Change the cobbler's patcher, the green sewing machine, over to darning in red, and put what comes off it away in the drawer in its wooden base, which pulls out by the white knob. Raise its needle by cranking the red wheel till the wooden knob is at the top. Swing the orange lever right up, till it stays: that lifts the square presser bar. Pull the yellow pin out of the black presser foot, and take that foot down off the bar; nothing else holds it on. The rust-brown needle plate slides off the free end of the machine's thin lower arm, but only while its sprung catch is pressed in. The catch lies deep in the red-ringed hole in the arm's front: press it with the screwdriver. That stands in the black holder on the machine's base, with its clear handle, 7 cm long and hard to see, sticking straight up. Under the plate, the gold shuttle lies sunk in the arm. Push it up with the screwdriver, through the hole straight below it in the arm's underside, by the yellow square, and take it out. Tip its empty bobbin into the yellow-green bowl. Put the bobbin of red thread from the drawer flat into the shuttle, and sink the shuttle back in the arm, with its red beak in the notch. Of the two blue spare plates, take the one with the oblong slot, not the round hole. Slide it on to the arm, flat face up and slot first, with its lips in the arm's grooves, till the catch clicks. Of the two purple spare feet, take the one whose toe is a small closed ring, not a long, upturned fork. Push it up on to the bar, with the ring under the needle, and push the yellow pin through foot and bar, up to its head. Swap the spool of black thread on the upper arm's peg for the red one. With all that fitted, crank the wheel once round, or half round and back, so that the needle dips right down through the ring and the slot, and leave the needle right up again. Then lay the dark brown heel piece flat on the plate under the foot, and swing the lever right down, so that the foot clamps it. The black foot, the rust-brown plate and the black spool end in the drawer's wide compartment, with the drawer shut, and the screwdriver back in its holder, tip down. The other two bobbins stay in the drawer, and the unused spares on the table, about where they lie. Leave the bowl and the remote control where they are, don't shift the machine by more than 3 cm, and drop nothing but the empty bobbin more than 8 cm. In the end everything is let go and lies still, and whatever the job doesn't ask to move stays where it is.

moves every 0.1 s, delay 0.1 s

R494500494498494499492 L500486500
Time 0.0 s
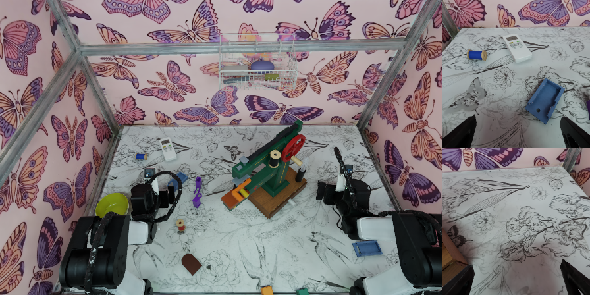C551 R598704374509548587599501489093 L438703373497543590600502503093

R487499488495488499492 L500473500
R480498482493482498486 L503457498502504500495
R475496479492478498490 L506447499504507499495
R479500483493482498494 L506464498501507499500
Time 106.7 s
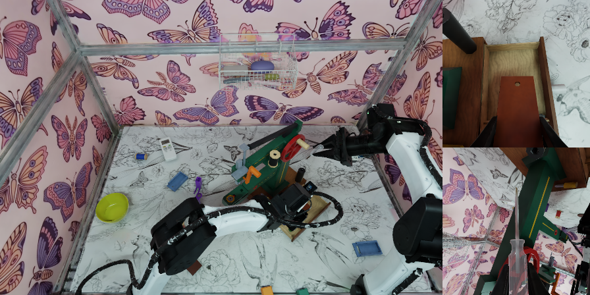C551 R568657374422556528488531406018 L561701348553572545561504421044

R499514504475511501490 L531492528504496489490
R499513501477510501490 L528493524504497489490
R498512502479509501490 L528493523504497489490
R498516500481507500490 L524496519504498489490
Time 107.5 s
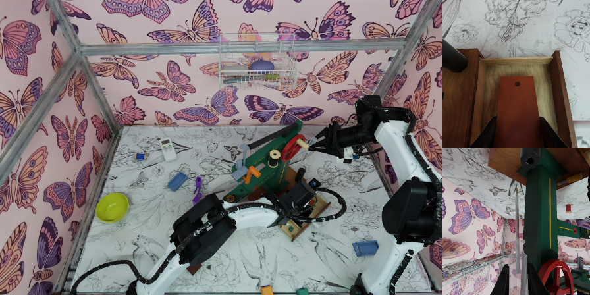C551 R567662382425562524474506404018 L568710356553570547563504423044

R500517493491502499490 L515486510503498491490
R500520492491502499490 L515485510503499491490
R499523491491502499490 L514485510503499491490
R500524491491502500490 L514486509503499492490
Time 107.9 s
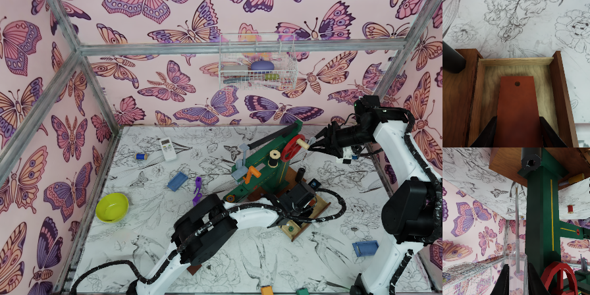C551 R567663383426563525472505404018 L568710356554570547563503423044

R500518491492501500490 L513486508503499492490
R500512491493501500490 L510489506502499494490
R500510491493501500490 L507491504501500496490
R500511490493501500490 L504495502
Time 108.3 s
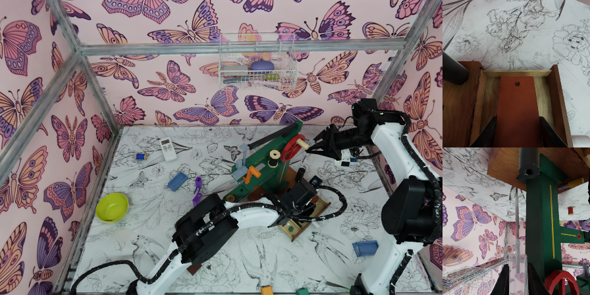C551 R567666383426563524472504404018 L571707358557565549564501424044

R500511490493501500490
R500511489493500500490 L499502499
R500508490494500500490 L499503498
R500505492495500500490 L499503498
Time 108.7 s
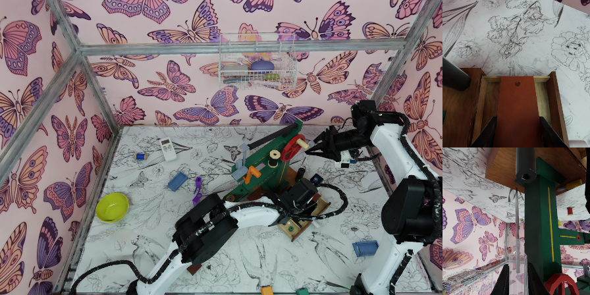C551 R567667382427564523471502404018 L572706359558564550565501424044

R500503494496500500490 L499503499
R500502495 L499502499
R500501497 L498502499
L499502499
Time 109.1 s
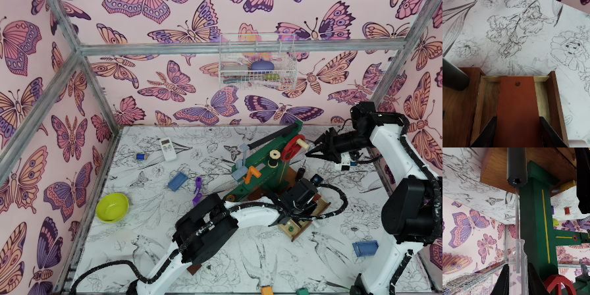C551 R567668381427565521471498404018 L572706359559564549564500423044

L499501499
L498501499
L499501499
L499501499
L499501499
hold
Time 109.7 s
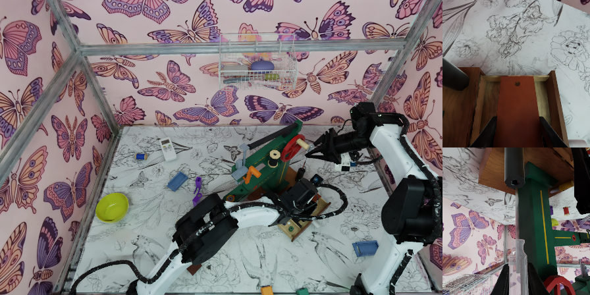C551 R567669380427565520471497404018 L572706359559564549564500423044

hold
hold
hold
hold
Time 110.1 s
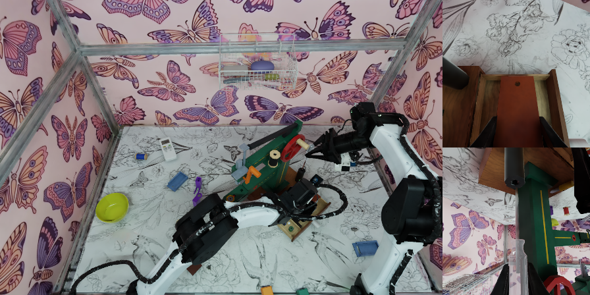C551 R567669380427565520471497404018 L572707359558565549564500423044

R502500502502500500490 L500505500
R504501503 L500510501
R504503503503500499490 L501515501
R505503504503500499490 L501519501501499499490
R503503503503499499490 L501516501
R503501504504499499490 L501513501
R503502504503500499490 L501511502
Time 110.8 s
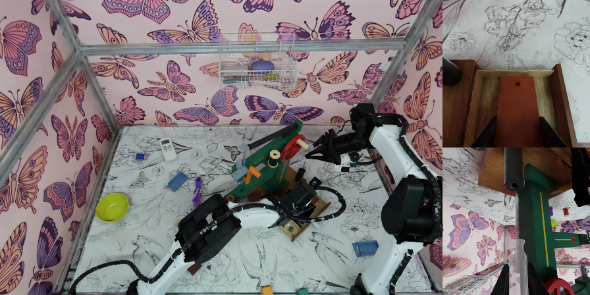C551 R567669380427565520471498404018 L572711359558566549564501423044

R503503504503500499490 L501511502
R503503503 L500511501
R502503503 L499510500
R500503502 L499507500
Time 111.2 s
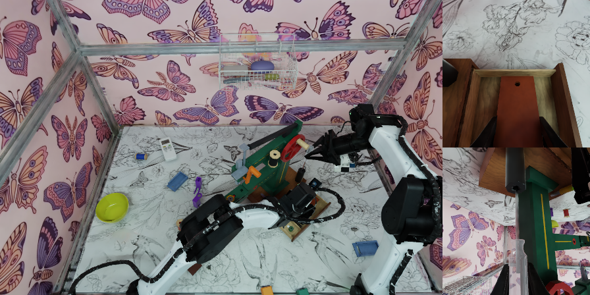C551 R567671380427565520472498404018 L572713359558565549564500423044

R499504501502500500490 L499505500
R500503501 L499505501
R501500502 L499505500
R501497502 L499505500
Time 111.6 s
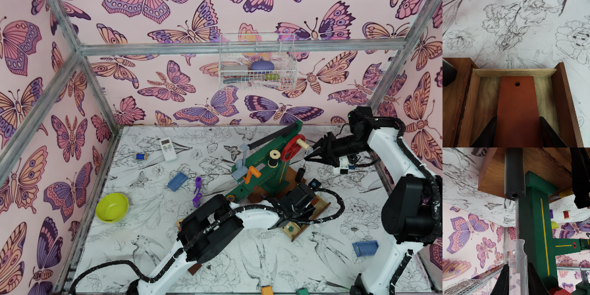C551 R567673380427565520472498404018 L572713359558564549564500423044

R501496501 L499503500
R500495501
R501495501
R500495501
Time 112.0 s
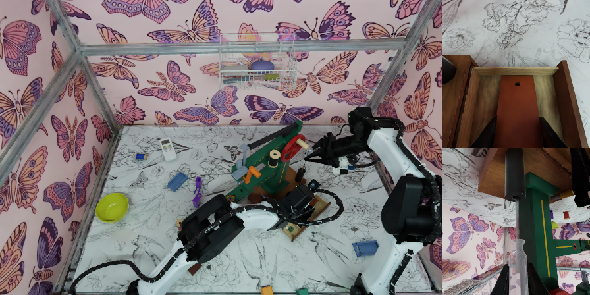C551 R567673380427565520472498404018 L572714359558564550565501424044

R500496501
R500497501
hold
hold
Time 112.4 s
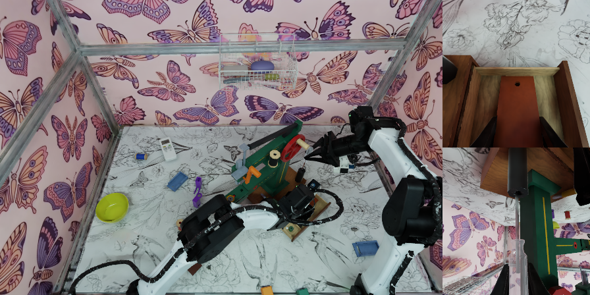C551 R567672381427565522471500404018 L572714359558564550565501424044

hold
L500501500500500500514
L500501500500500500512
L500500500500500500509
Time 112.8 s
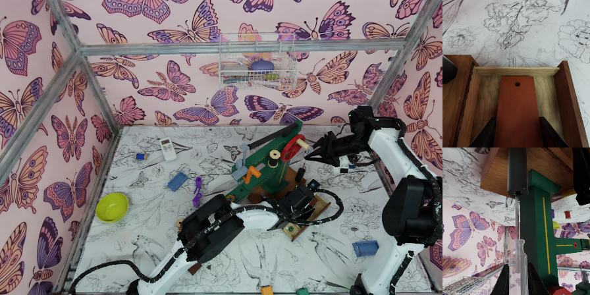C551 R567672381427565522471500404018 L572714359558564550565501424051

hold
hold
hold
R500510500 L496488495
R500520501 L492475489500501500500
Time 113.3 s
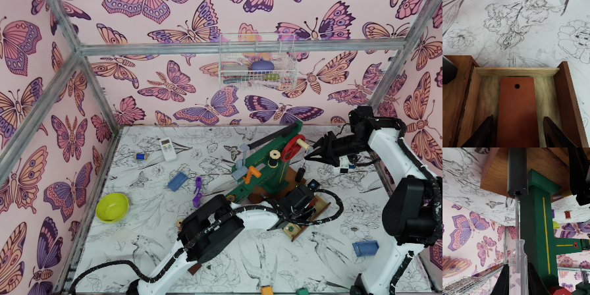C551 R567672381427565522471500404018 L572714359558564550565501424055

R500526500 L484463485
R500525502 L478452481502501500500
R500521503 L479447481503501499500
R500518503 L479445481505501498500
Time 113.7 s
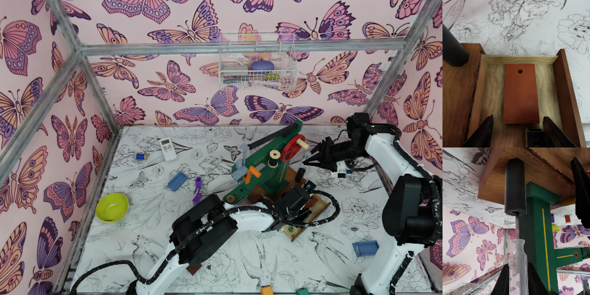C551 R567679380427565521471499404018 L566710355557565550565501424055

R500518503 L476449480506501499500
R500518503 L471454479506501500500
R500515502 L479463485505501500500
R500511502 L478463486505502500494
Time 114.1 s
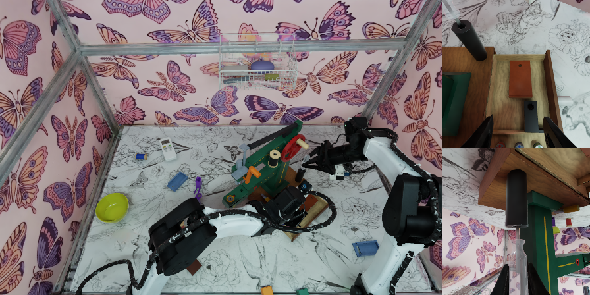C551 R567683380427565522471500404018 L559699350557563552566503425055

R500509502 L475463484506502500494
R500508501 L473466483506502500500
R500508501498500500521 L474462483507503499500
R500508501498500500521 L476462484507503498500
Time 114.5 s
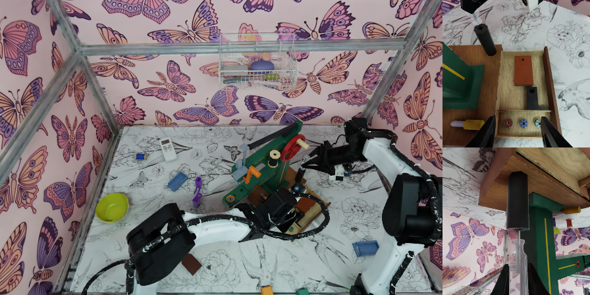C551 R567683380427565523471501404020 L551692345558561554565505425050

R500509501499499504516 L470463483507503498500
R501510500499498508500 L467462483508503498500
R500509499499497511500 L468464485508503497500
R499505499501496514500 L467465485508504497494
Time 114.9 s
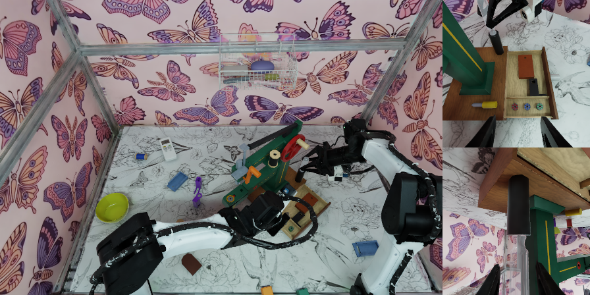C551 R567685381425563522471500404037 L542684340560557557564508424050

R498502500503496517500 L465469485508504497494
R496500499504495517500 L466471486508504497500
R496500499505494520500 L466471487508505496500
R496500499506494523500 L465473489508505496500
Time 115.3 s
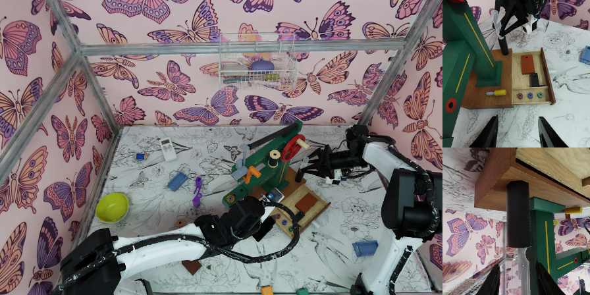C551 R568687381418553521474498404037 L531676335563551558563511423045

R496500498506494524500 L462476490508505495500
R496499497505494524500 L460477490507505494500
R496495498505495520500 L468482491506505495500
R497493498505496518500 L468485493505505494500
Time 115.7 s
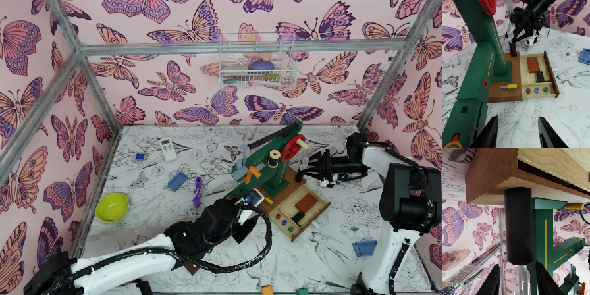C551 R567690381409536519478496403037 L518670333566543561563512423045

R498491498505496516500 L466490494504505494500
R498492499504497516500 L461492495503504493500
R499493499502498513500 L474490494503505494500
R500491500502498512500 L481493494501506495500
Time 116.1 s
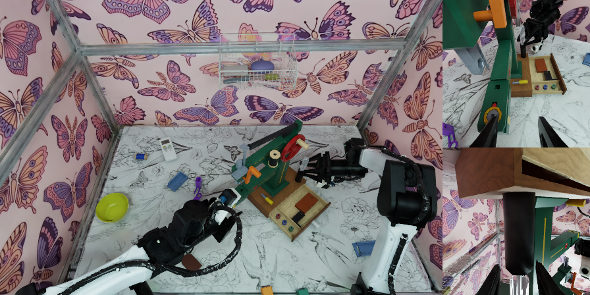C551 R567690381405526518481498402037 L507669334567537564565511425045

R500490500502499511500 L484499494499506496500
R501491501501499510500 L481502496498504496500
R501492500500499510500 L484500494499504496500
R501492500500499509500 L491497493500505497500
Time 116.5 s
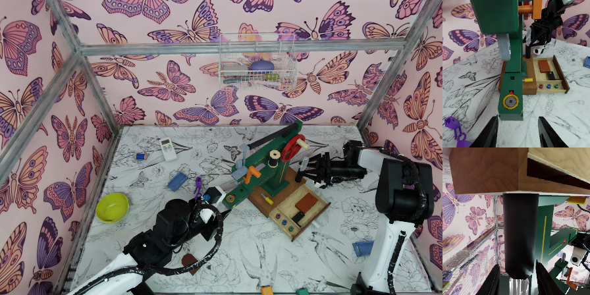C551 R566690381403519517483500401037 L499668335569533565567507426045

R501492500500500507500 L493498493499505497500
R501491499499501506500 L494499494499504498500
R501491500499501506500 L493500495499503498500
R501491499499501506500 L494500495499503498500
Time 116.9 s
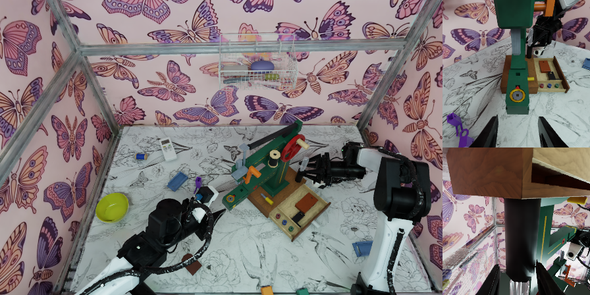C551 R566691381403516516484500401037 L495668335570532564567504426045

R501492499499501505500 L493499495499503498500
R501495499499500503500 L494499495499503498500
R500497499 L497498494500504498500
L500498493500504499500
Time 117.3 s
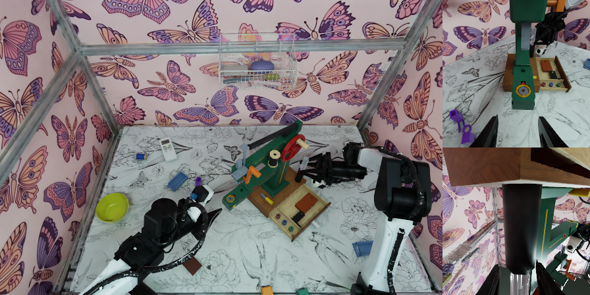C551 R567689381402512516483499401037 L492669336569532565568502427045

L502497493500504499500
R500502502 L502496494501504499500
R500502502 L502496494501503499500
R500502501 L501496494501503499500
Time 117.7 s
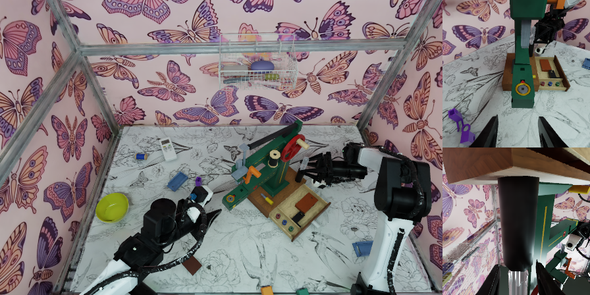C551 R566688380402511516484499401037 L492670336570532564567501426045

L501497495
L501499497
hold
hold
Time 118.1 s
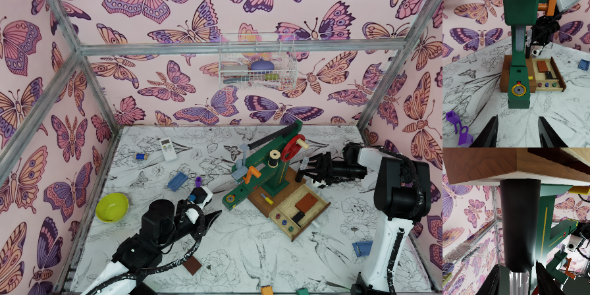C551 R567688381402511516484499401037 L493668334572531563566501425045

hold
hold
hold
R500501500500500499471
R500501500500500500471
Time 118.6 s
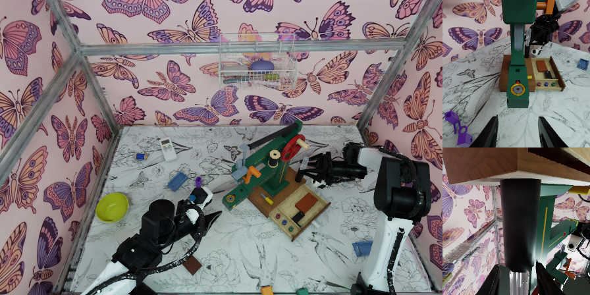C551 R567688381402511516484499401030 L493668334572531562565500424044

R500501500500500500485
R500501500500500500492
R500501500500500500492
R500501500500500500492
R498489500500500498490
R496477500499500496490
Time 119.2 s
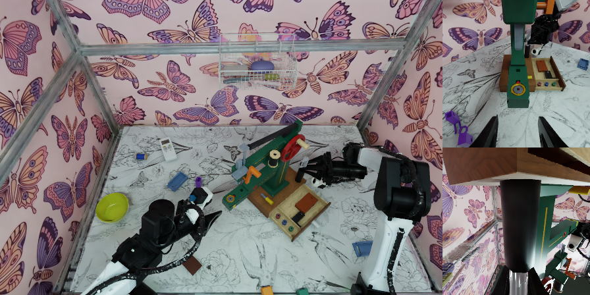C551 R567688381402511516484498401017 L493668334572531562565501424044

R495466500500500494490
R495456499501500492490
R494449499503500491490
R493450499502500491490
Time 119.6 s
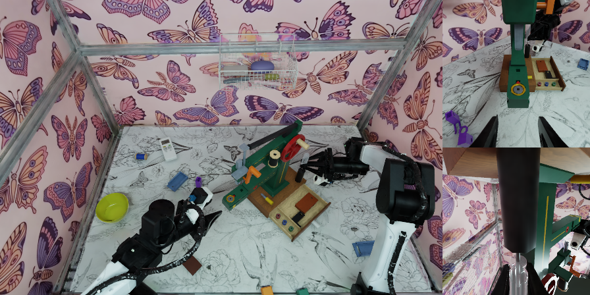C551 R566682381403515516483496402017 L493668334572531562565501424044

R495452497504500491490
R497454496506500491490
R506464490513501490490
R513474484519502490490
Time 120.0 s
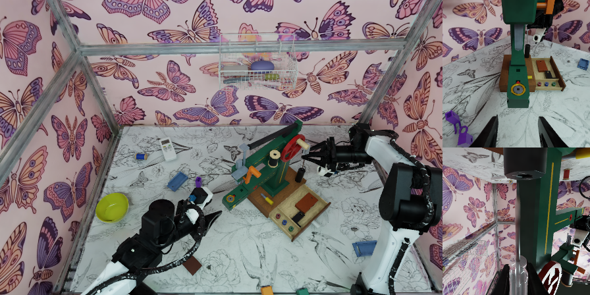C551 R565671382404521516483500401017 L493668334572531562565501424044

R515485478523502490490
R517494477525502490490
R513497482525501490490
R509497486525500490490
